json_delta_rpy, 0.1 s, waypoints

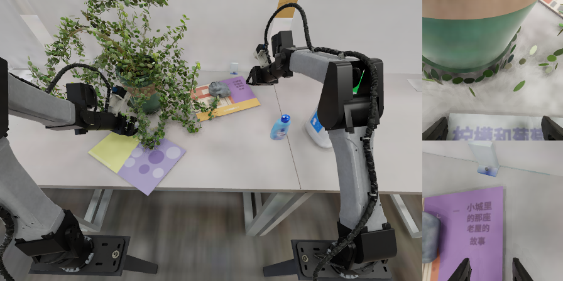R 614 -160 51, 52 40 -76, 34 -91 -24, 42. L 416 286 22, 58 -45 -68, -47 -87 17, 93. Camera -47 -2 566, 58 1 -82, 2 -100 0

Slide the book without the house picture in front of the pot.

{"right": {"position": {"x": 0.6, "y": 0.1, "z": 0.5}, "rotation": {"roll": 0.0, "pitch": -0.1, "yaw": 0.0}}, "left": {"position": {"x": 2.5, "y": 12.4, "z": 10.8}, "rotation": {"roll": 0.0, "pitch": -0.1, "yaw": 0.0}}}
